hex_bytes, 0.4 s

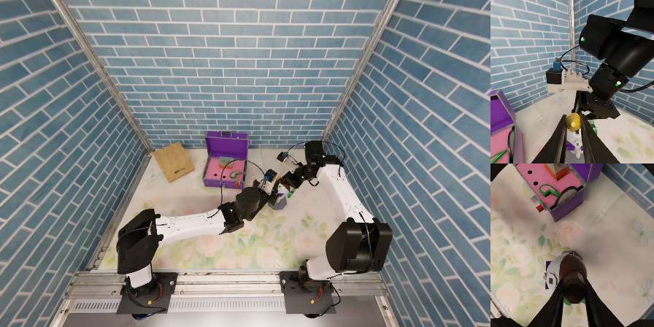R 186 607 416, -39 85 35, 66 0 75, 28. L 128 525 361, 64 4 77, 77 1 -64, 19. Camera 801, 1 77 64, 100 -1 0

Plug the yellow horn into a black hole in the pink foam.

800800800800800800CF77F58047FC800800800EC9
